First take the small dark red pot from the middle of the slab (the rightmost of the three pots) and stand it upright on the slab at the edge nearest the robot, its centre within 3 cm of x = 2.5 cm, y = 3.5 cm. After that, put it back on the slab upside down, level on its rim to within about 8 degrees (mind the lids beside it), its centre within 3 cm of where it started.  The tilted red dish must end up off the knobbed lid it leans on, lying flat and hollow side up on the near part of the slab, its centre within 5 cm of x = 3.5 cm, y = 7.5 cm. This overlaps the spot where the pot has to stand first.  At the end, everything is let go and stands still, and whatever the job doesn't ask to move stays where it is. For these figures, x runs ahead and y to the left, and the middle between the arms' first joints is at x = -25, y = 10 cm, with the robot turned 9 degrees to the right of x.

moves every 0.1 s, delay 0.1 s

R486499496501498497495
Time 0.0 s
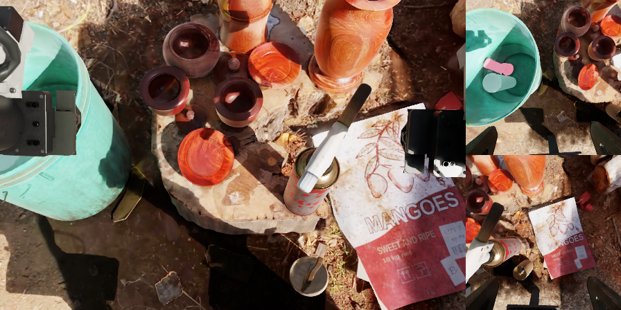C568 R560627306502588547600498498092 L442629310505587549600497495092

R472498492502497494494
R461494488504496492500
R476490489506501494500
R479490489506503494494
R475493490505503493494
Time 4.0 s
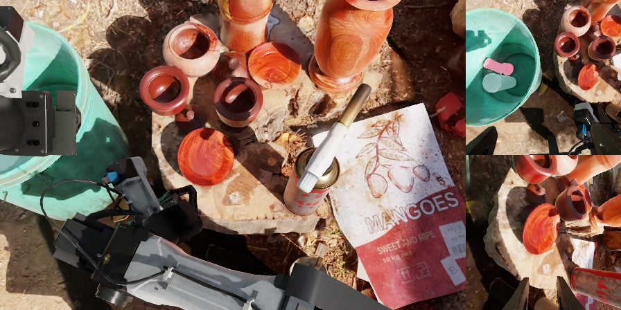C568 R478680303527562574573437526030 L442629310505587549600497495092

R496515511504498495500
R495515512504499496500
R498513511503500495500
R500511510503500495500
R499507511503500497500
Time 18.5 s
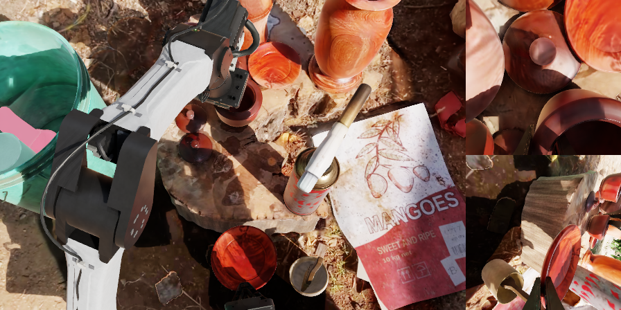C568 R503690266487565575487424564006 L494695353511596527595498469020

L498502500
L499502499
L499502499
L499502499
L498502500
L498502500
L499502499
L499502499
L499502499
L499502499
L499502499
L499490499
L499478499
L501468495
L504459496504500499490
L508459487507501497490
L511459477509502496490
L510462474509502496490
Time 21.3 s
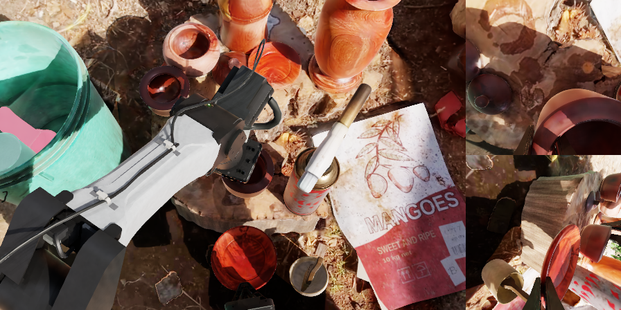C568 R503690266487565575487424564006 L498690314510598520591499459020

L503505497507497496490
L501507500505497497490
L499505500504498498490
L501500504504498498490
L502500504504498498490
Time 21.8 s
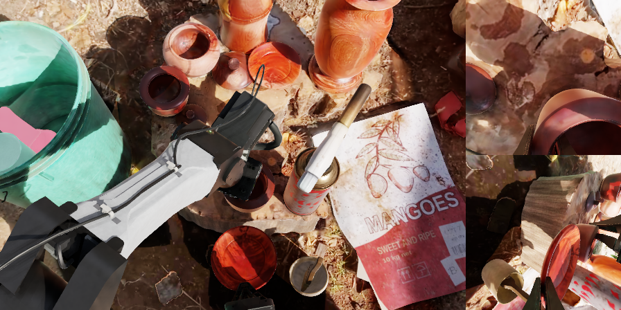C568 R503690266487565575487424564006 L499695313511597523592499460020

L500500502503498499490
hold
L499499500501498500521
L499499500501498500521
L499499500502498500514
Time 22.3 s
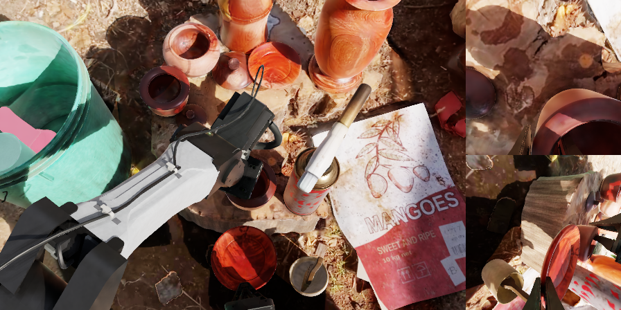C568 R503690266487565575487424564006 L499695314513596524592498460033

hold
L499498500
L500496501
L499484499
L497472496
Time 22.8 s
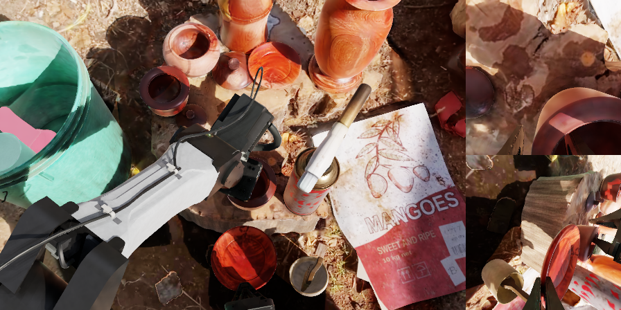C568 R503690266487565575487424564006 L499696313512597523592498460040

L497460495503499499500
L501448500506499497500
L507456509508499495500
L508471512509499495500
L506484509506499497500
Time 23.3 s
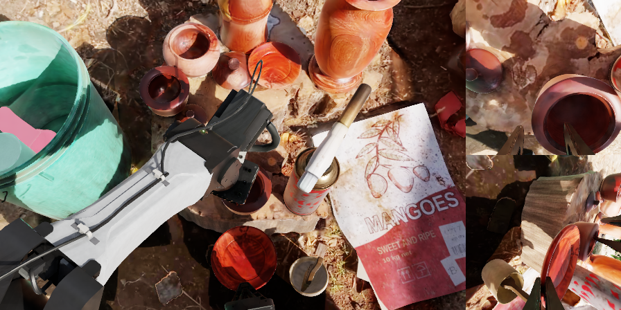C568 R503690266487565575487424564006 L497689309510597520592499460040

L505486508506499498500
L504486507505499498500
L504486507505499498500
L504486507505499498500
L504486508505498498500
L504486508505498498500
L504486507505499498500
L504486507505499497500
L504486507505499497500
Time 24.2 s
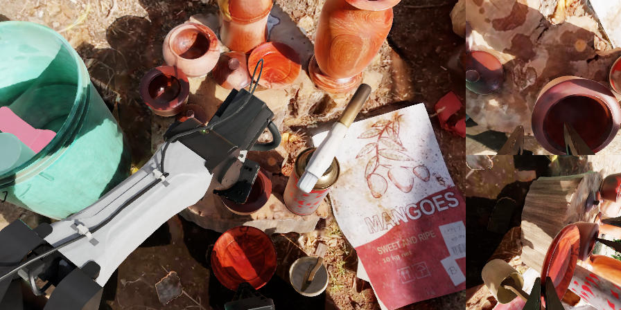C568 R503690266487565575487424564006 L497688310510597521592499460040

L504486507505499497500
L504486507505499497500
L504486507505499498500
L503487506504499498500
L503490505503499498500
L502493503
L502493503
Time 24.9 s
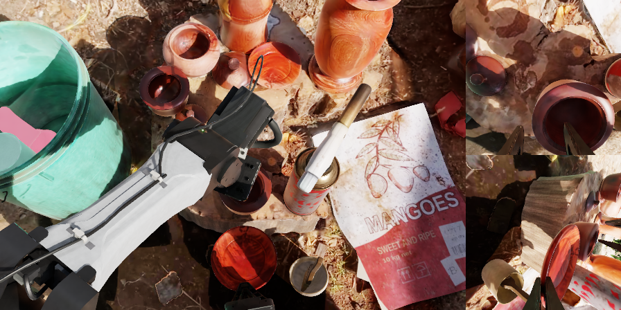C568 R503690266487565575487424564006 L498686311511596524592499461040

L502493503
L502493503
L502493503
L502493503
L501494502
L500497501
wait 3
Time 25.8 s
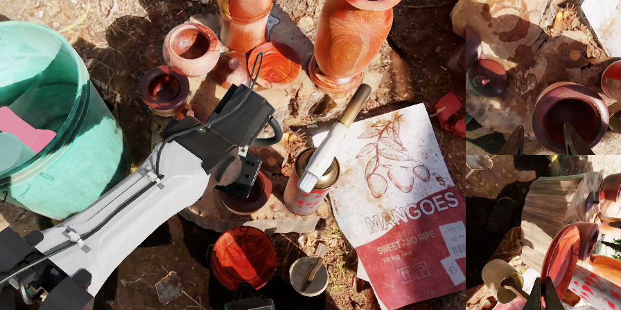C568 R503690266487565575487424564006 L498685311512596525592498461040

L496508499
L493515498
L490519495
L489524491497501503500
L491523493497501503500
L492522495497501503500
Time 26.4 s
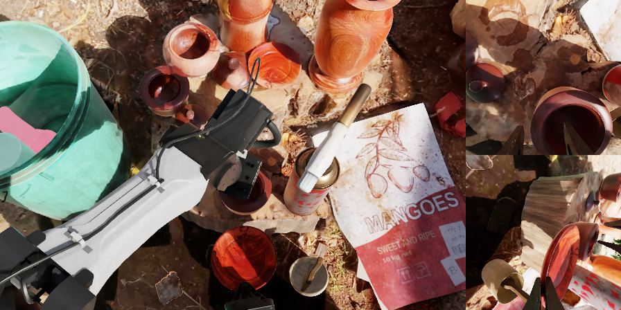C568 R503690266487565575487424564006 L499687313515595528592497461040

L492523495496501504500
L491525495496501504500
L491525494495501504500
L489527493494501505500
L490528493494501505500
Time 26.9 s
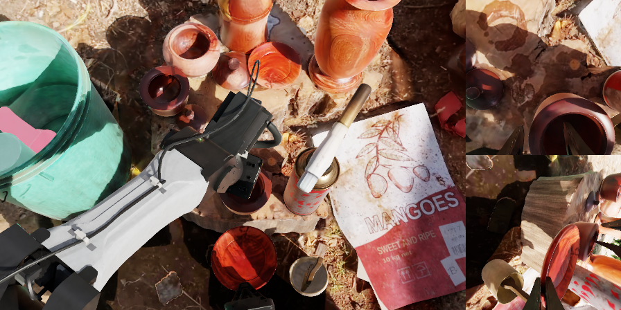C568 R503690266487565575487424564006 L500689314516594530592497461040

L490526493494501505500
L489524492494501505500
L489521492495501505500
L489521492495501505500
L489521492495501505500
L489520492495501504500
L489520492495501504500
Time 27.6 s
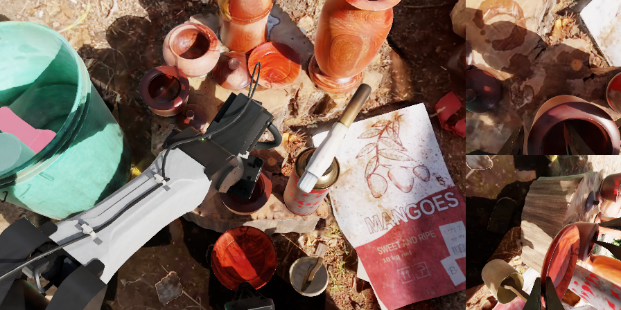C568 R503690266487565575487424564006 L500690314516594530592497461040

L489520492495501505500
L489519493495501505500
L489519493495501504500
L489519493495501504500
L489519493495501504500
L490519492495501504500
L490519492495501504500
L492516493495501504500
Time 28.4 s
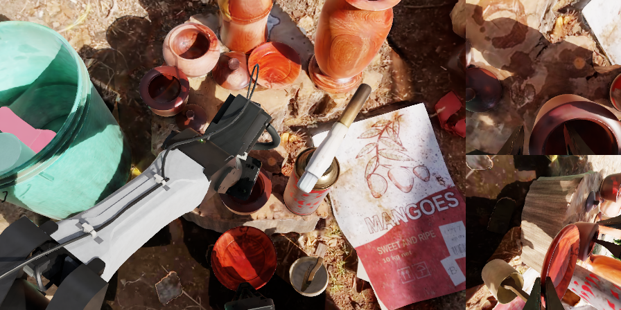C568 R503690266487565575487424564006 L499692313515594529592497461040

L493514495496501503500
L493513495496501503500
L494512495497500503500
L494512495497500503500
L494512495496500503500
L494512495496500503500
L494512495497500503500
L494511495497500503500
L494511495497500503500
L494511495497500503500
L494511495497500503500
L494511495497500503500
L494511495497500502500
L495508497
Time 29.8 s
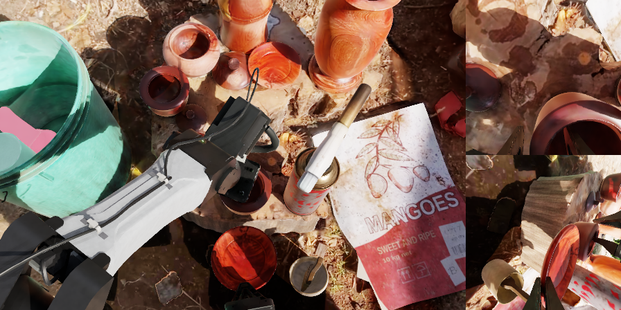C568 R503690266487565575487424564006 L498694312513595527592498461040

L497504499
hold
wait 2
L499501500499501500492
L500501500500501500492
L501501500500501500484
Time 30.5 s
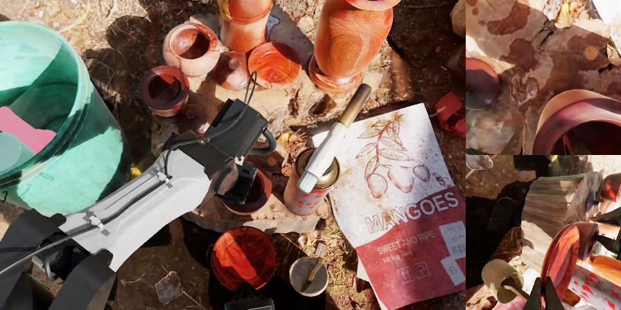C568 R503690266487565575487424564006 L497695312512596526592499461035

L501500499500500500484
L501500499500500500484
L501500499500500500487
L501500499500500500492
L501500499500500500492
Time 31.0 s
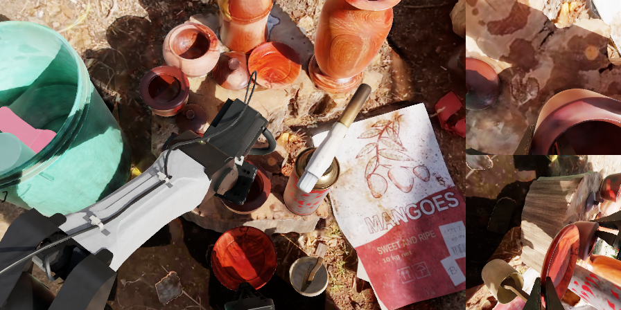C568 R503690266487565575487424564006 L497695312512596526592499461020

L498486502500500500492
L496471504
L497469507
L502458517505499495490
L505448522507498492490
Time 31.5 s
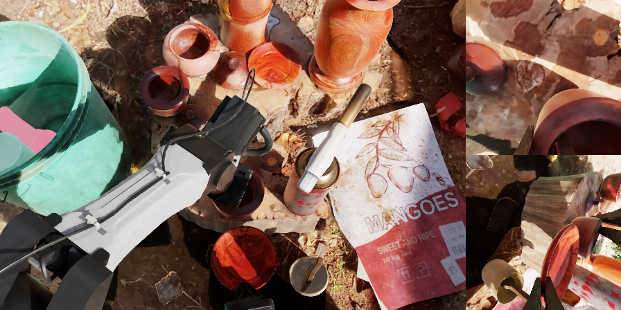C568 R503690266487565575487424564006 L493693310507598520592501462020

L507448524509494485490
L509453523511490479490
L510460520510487476490
L510466515507485476490
L507472509504484476490
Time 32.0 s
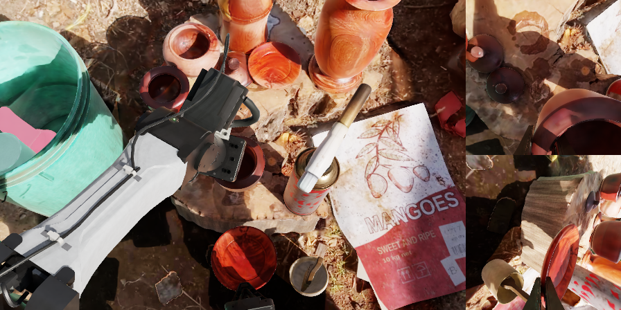C568 R503690266487565575487424564006 L494682318519593531595490471020

L506475508503484475490
L505471508504484474490
L505468509504485473490
L504465508504486473490
L504464508503487472490
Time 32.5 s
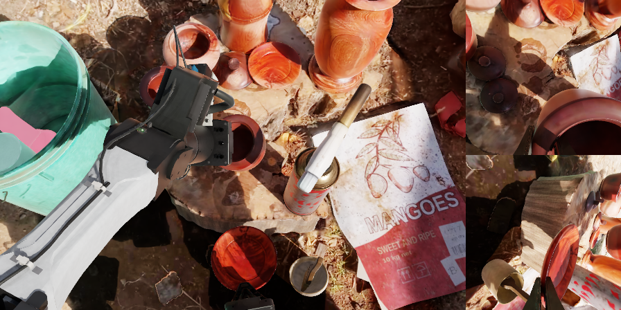C568 R503690266487565575487424564006 L495675324536582544593464491020

R498501515501500501495 L503463506503488472490
R497503530503500502495 L503462505503489472490
R503503526503499499495 L504469501502493479490
R507506527504497493495 L504467500502493478490
R503508532504497495495 L502464501504493476490
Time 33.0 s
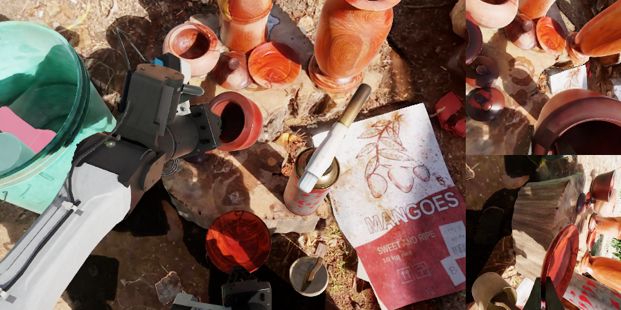C568 R501690274483562577495422562006 L494668327547571553582443502020

R504507526502497495495 L501467501503495480490
R507512526502496491495 L500464499503496479490
R503514530502495494495 L500461499504496476490
R503512523500496494495 L500465498504497480490
R505521515498495491495 L500462496504497479490
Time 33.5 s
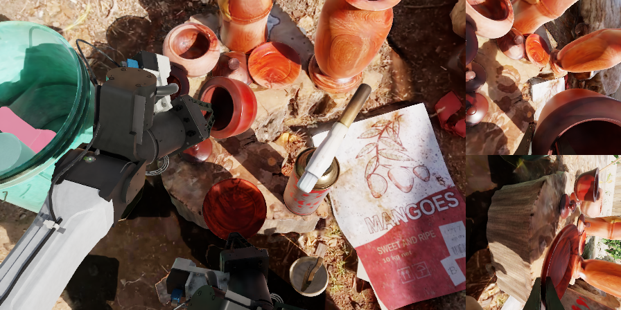C568 R499690287482554582500417555006 L492660330556557561567426507020

R501527513498495494495 L499460495505497477490
R502530512497497494495 L495455492505498473490
R505531507496497493495 L493451489505499471490
R504524503496497495495 L493451484505501471490
R503520502497498497495 L493451479504503471490
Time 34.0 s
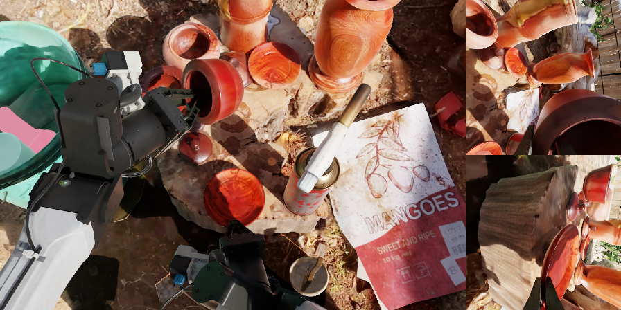C568 R499697293482554582496416554006 L489648330563535570544411504020

R503514500497498498495 L493452473504506471490
R503511499497499498495 L494455471504508474490
R503508499497499498495 L498465473502508479490
R503507500497499499495 L500472474501509483490
R503507500497499499495 L499475476501508486490
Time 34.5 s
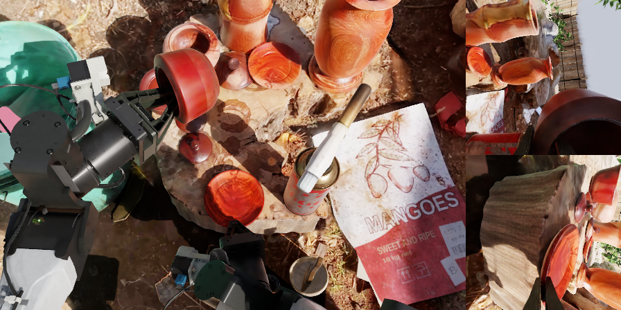C568 R499699293482555582494417555006 L484634324570509571515401497020

R503507500 L498476478502508488490
R502506499 L499477480503507490490
R502506499 L500481482503506492490
R502506499 L500483484502506493490
R503506499 L500483485502505494490
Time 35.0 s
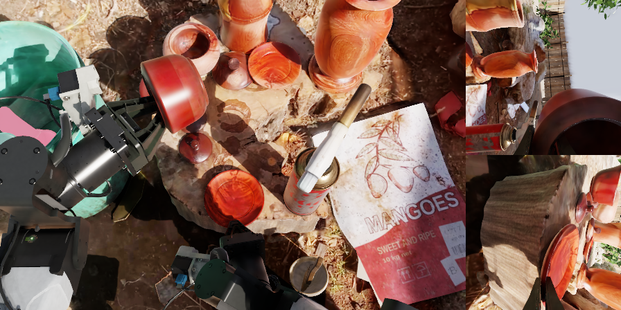C568 R499700294482555581494417555006 L482629319573498568502400495020

R503506499 L500484487502504495490
R503506499 L501489489503504497490
R503506499 L501494492503503498490
R503506499 L501495493502502499490
R502505500 L501495495
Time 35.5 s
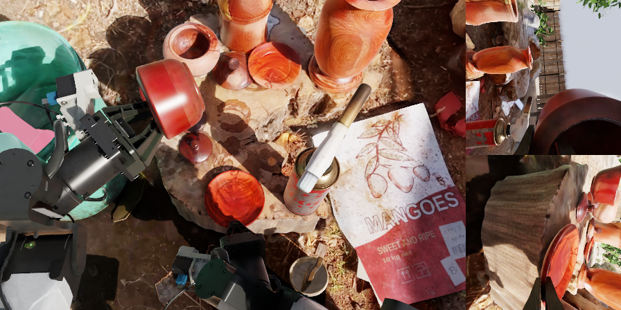C568 R499700293482556581493417556006 L482628316575494566498400494020

R501504500 L501492495
R500503500 L501491495502502500490
R500502500 L501491495502502500490
R500502500 L501491495503502500490
R500502500 L500490495503502500490
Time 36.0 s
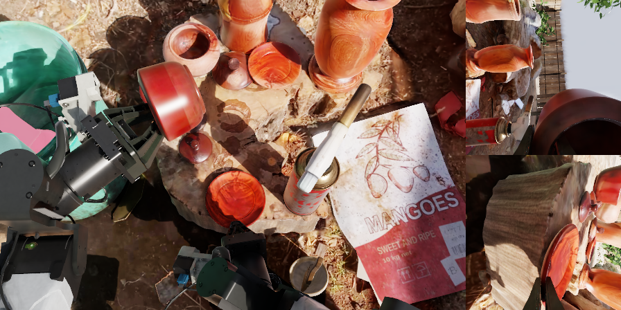C568 R500701293482557580493418556006 L482628316575495566497400495020

R500502500 L500490495503501500490
R500502500 L500490495503501500490
R500502499 L501490495503501500490
R500502499 L501490495503502500490
R500502499 L501490495503502500490
R500502499 L501490495503502500490
R500502499500500499520 L501490495503502500490
R500502499500500499520 L501490495504502500490
R500501500500500500514 L501490495504501500490
R499498500 L501490495503501500490
R499498500 L501490495503501500490
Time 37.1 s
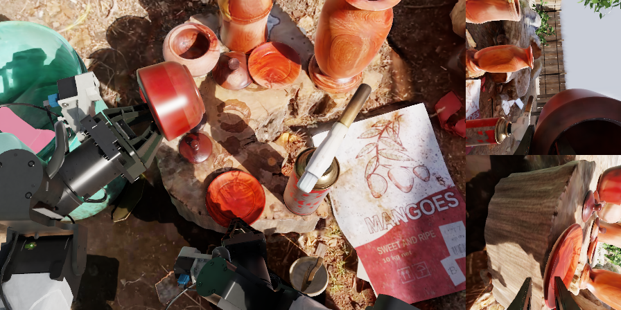C568 R500702293483557580492418557025 L482628316575495566497400495020

R499498500 L501490495503502500490
R498488497 L501489495504502500490
R497477494 L501490495503502500490
R494467488500502505500 L501490495503502500490
R488459485499505511500 L501489495503502500490
R484457486496510517511 L501490495503501500490
R483456489493515522511 L501490496503501500490
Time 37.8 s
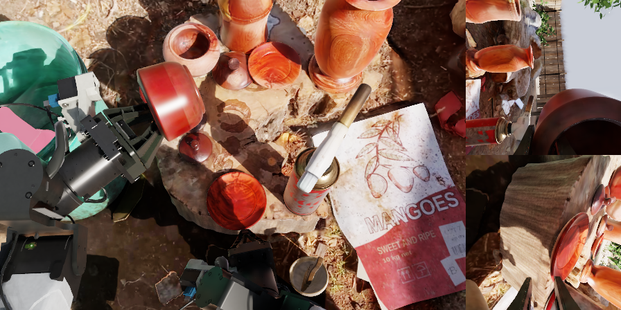C568 R504698287488565575485424564027 L482629316575495566497400496020

R482457489490518524512 L501489495504501500490
R480460487488519526507 L501489495504502500490
R479462485487519527511 L501489495504502500490
R479463483485518526508 L501490495503502500490
R480463482485518526511 L501490495503502500490
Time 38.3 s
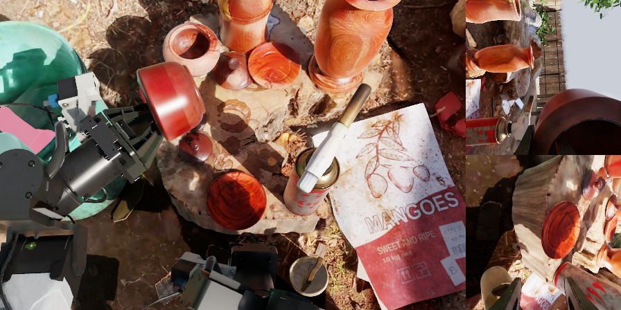C568 R503686280493577563513438577049 L482629316575495566497400496020

R480463482484518526508 L501490495503501500490
R482463482484518525511 L501489495504501500490
R483463483483517524507 L501489495504501500490
R485463485484518524509 L501490495503502500490
R487462486484518525507 L501490495503502500490
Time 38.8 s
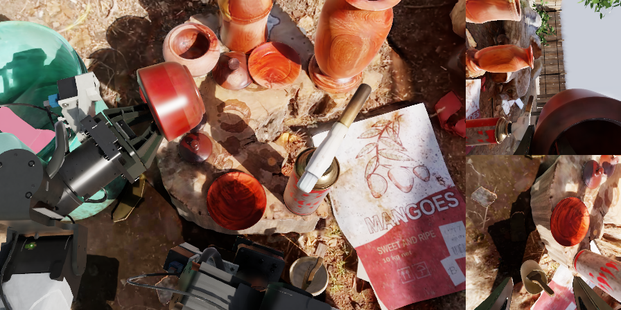C568 R500676273489588546540461583065 L482629316575495566497400496020

R489462488484518524509 L501489495504502500490
R490461488485518524506 L501489495504502500490
R491460489485518524509 L501489495503502500490
R493459489485518524506 L501490495503501500490
R493459491485518524508 L501489495504501500490
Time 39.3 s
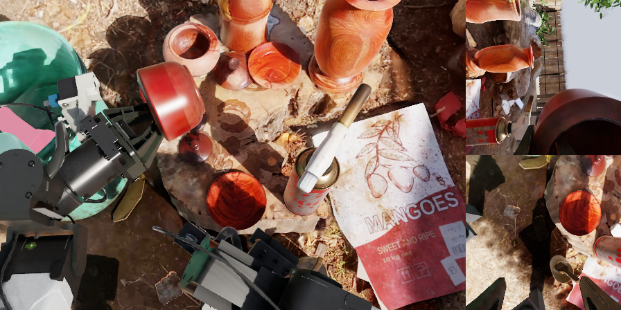C568 R499665269478592532564489576080 L482629316575495566497400496020

R493459492485517523506 L501489495504501500490
R494459494484516523509 L501490495503502500490
R494459495484516523506 L501490495504502500490
R494458497485515523505 L501489495504502500490
R495457498485515522500 L501490495503502500490
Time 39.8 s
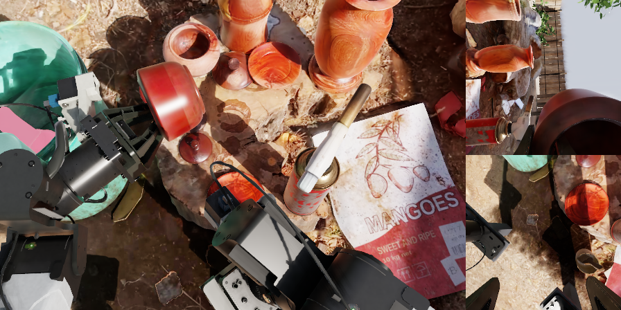C568 R499653269463591520579519558091 L482628316575495566497400495020

R495456501485514522500 L501490495503501500490
R495456503485514522500 L501490495503501500490
R494457506485513522500 L501490495503501500490
R494458508485513522500 L501490495503502500490
R493458510485513522500 L501490495503502500490
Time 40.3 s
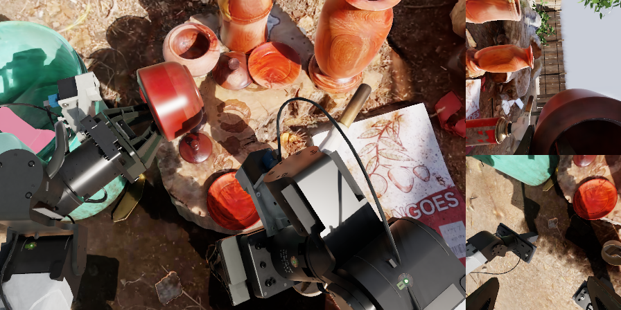C568 R500641275448584512582547532091 L482629316575495566497400495020

R494459510485513522500 L501490495503502500490
R494460512485512522500 L501490495503502500490
R494460513485512521500 L501490495503501500490
R493461516486512521500 L501490496503501500490
R493461518486513521500 L501490496503501500490
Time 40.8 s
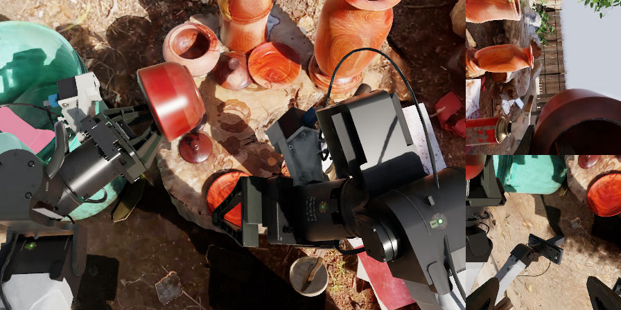C568 R501630284432573509574568504091 L482628316575495566497400495020

R494463521485513521500 L501490496503501500490
R495464523485514521500 L501490496503501500490
R494466526485514521500 L501490496503501500490
R494466528485514521500 L501490496503501500490
R494468528485514521500 L501491496503501500490
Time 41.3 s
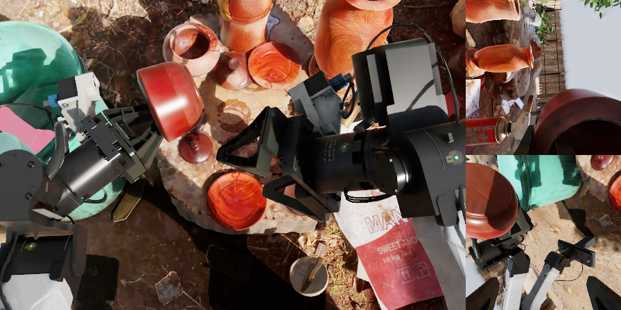C568 R500622297420559511555580476091 L482628316575495565497400495020

R494470528484514521500 L501491497503501500490
R489474530484513519500 L500493498
R486479530484511517500 L500494499
R487485522485508513500 L500494499
R485491515486505510500 L500494499
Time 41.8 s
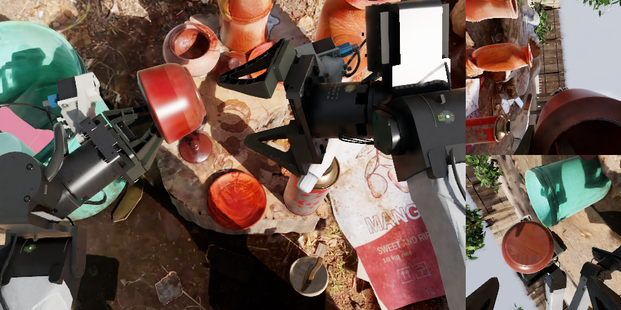C568 R498616313412543520532584457091 L482628315576494565497400494020

R484494512490503507500 L500494499
R483496510493501506500 L500494500
R484498507494500504500 L500494500
R486499505495500503500 L500494500
R487499503496500502500 L500494500
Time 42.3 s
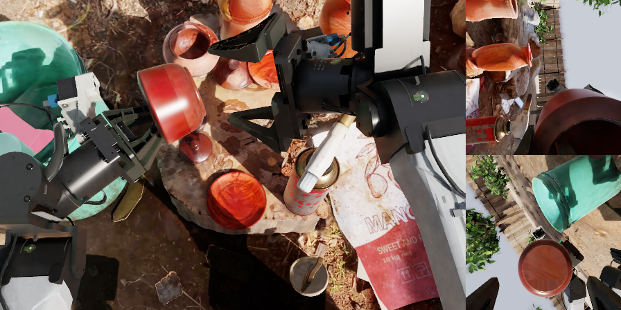C568 R494616319410539521525583450091 L482628315576494565497400494020

R489498502497500502500 L500494500
R490499502497500502500 L500494499
R490500503 L500494500
R489501503497500501500 L500494500
R490501502 L500494500
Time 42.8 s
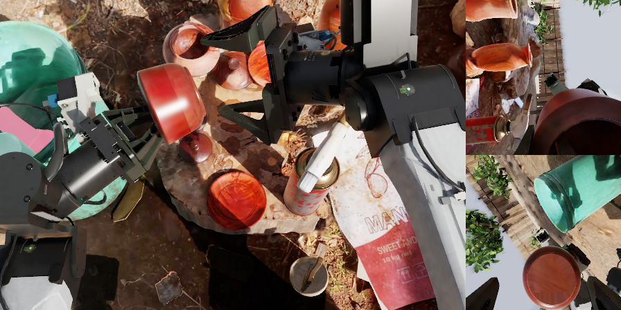C568 R492617322410538521523582448091 L482627315576494565497400494020

R492500500 L500495500
R493498499 L500495500
R494497498 L500495500
R494497498 L500496500
R494497498 L500495500
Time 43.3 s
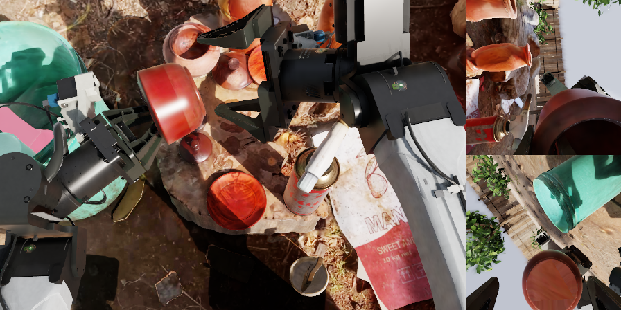C568 R491617323410538520522581446091 L482627315576494565497400493020

R494497498 L500495500
R494497498 L500495500
R494497498 L500495500
R494497498 L500496500
R496497498 L500495500
R498497499 L500496500
R499497500 L500496500
R499497500 L500496500
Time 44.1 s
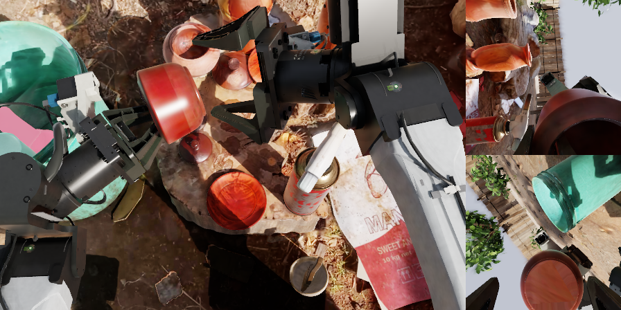C568 R490618323410538519523581446092 L482627315576494565497400493020

R499497499 L500496500
R500497499 L500496500
R500497499 L500496500
R500497499 L500496500
R500497499 L500496500
R499497499 L500498500
R499497499
R500497499
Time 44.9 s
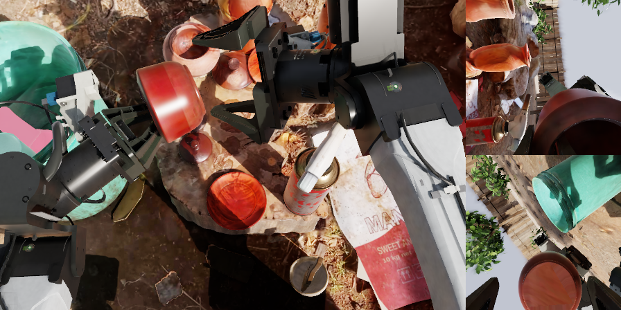C568 R490618323410538519523581446092 L482626315576493565497400492020

R500497499
R496498496500498500500
R492500492499497501500
R488500489499495501500
R487500488499495501500
R489500489499495501500
R490500490499496501500
R492500491499496500500
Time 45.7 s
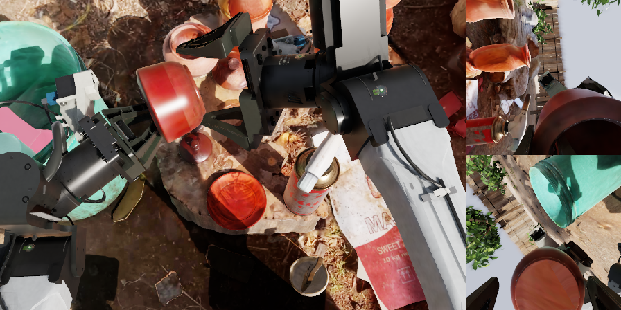C568 R485617319409538515525581447092 L482626315576493565497400492020

R492500491499496500500
R494500492499497500500
R494499493500497501500
R494499493499497501500
R496499494
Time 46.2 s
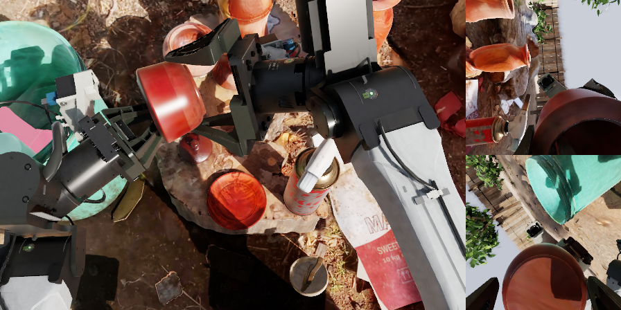C568 R483618317408538511527581447092 L482626315576493565497400492020

R498499496
R499499497
R499499497
R499499497
R499499497
R499499497
R499499497
R499500497
R499500498
